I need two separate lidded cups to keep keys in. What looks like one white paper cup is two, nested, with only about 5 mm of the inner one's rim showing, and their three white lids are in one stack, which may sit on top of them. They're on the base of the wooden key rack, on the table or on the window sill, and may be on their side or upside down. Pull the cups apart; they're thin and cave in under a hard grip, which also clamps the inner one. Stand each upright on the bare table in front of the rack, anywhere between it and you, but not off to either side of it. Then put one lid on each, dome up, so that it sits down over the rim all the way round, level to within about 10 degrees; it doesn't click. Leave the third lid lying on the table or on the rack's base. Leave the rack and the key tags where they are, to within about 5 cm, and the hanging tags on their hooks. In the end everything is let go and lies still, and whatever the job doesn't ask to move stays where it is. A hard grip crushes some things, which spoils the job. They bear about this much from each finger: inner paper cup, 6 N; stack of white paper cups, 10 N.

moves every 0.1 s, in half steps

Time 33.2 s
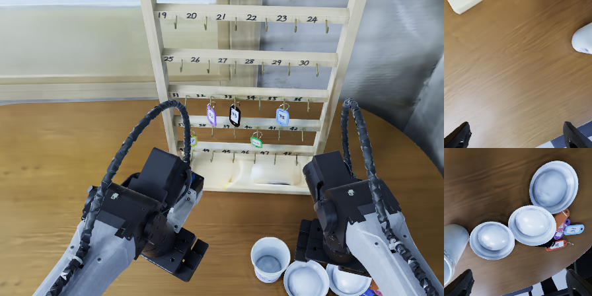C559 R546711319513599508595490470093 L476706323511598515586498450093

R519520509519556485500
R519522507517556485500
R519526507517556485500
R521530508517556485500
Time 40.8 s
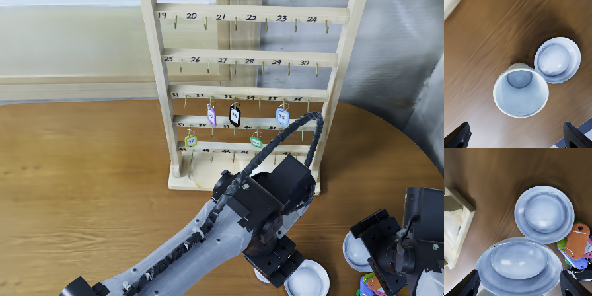C559 R560717327482588545547548426080 L515712323512599508570497429093

R493468527526492512500 L536494500500504502500
R494470523523494510500 L524492502
R495464528528494515500 L512492502
R499462530531494519500 L504492503
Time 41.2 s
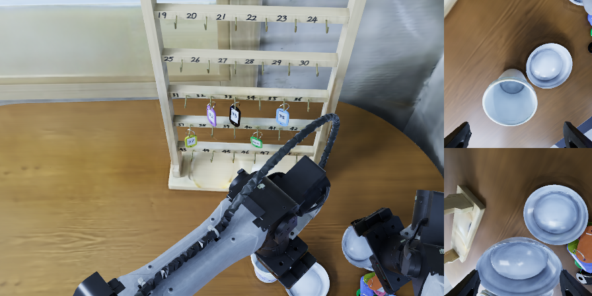C559 R560716328475583550544555429080 L519713323511599507568497427093

R501460531535494522500 L502492502
R499456532537492522500 L501490504
R494454534537490522500 L501492504
R494452534539490523500 L502496502
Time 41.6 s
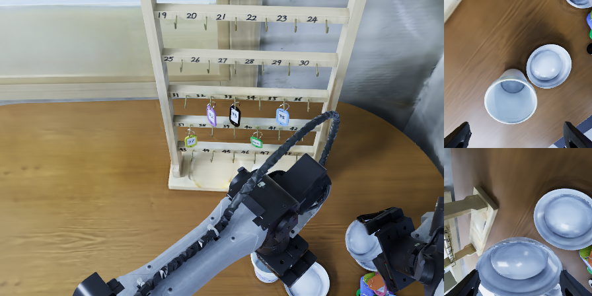C559 R561715330467576557537566434080 L519711323511599507569497428093

R495456532534490518500
R494464525527492510500
R492468521522492504500
R493476517516494501500
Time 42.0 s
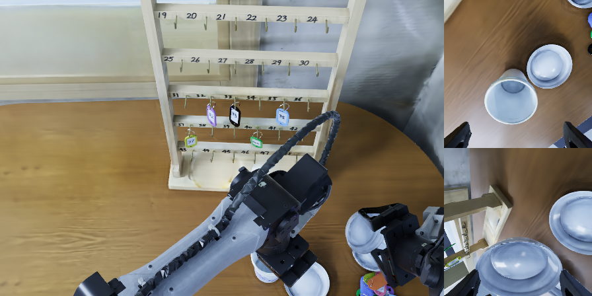C559 R561712332460567563532574441080 L519711323511599507569498428093

R496480513514496500500
R498480512512496498500
R498484510511498498500
R501486506508498499500
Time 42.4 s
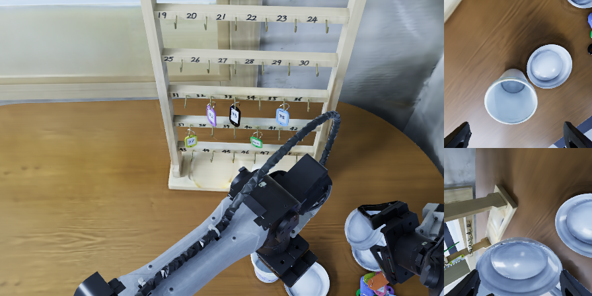C559 R561711333459565564533576444080 L519711323511599507569498428093

R499490504506498499500
R500492502
R500496500
hold
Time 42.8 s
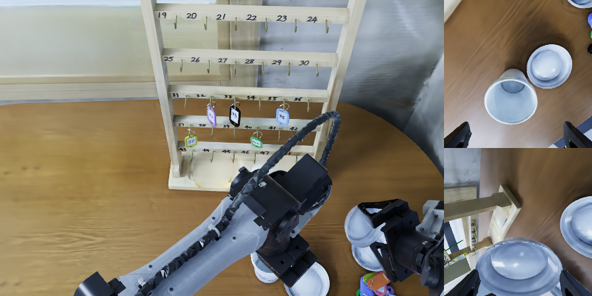C559 R560709334459563566533578446080 L519711323511599507569498428093

hold
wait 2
L497512504502500498491
L497524506504500499491
L495532507504500499494
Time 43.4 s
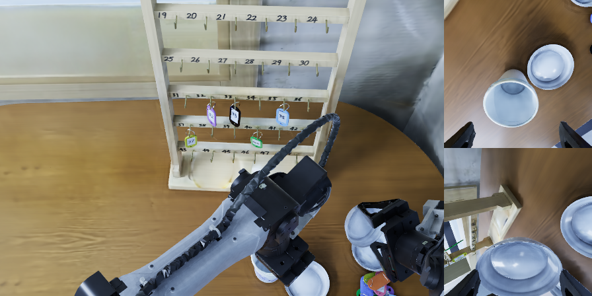C559 R560709334459563566533578447080 L519714323510599507569498428084

L494530509505500497500
L498516512507500495500
L502512511507500495500
L503510509507500495500
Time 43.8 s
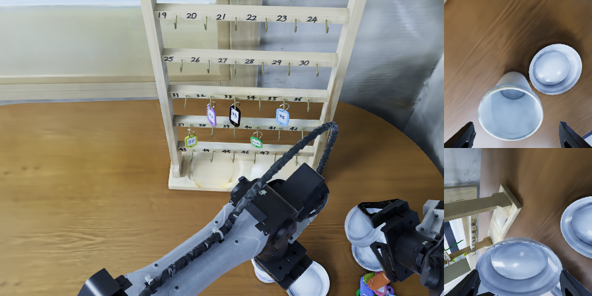C559 R560709334459563566533578447080 L519718323511599508569498428084

L501512508505500497500
L499514508
L499510508
L497510506
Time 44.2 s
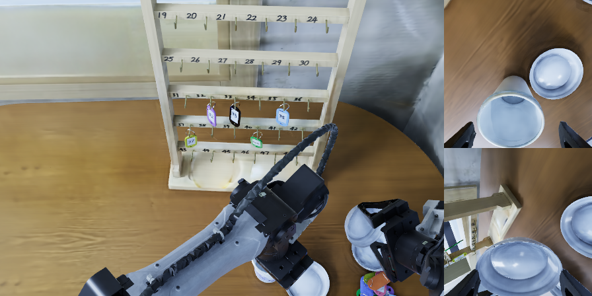C559 R560709334459563566533578446080 L519719324512599509569498428084

L495510503
L496508501
L496508501
L496506501
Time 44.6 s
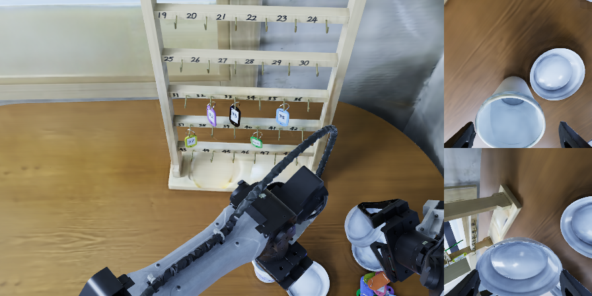C559 R560709334459563566533578446080 L519720324512599509569498428084

hold
hold
hold
L500496502
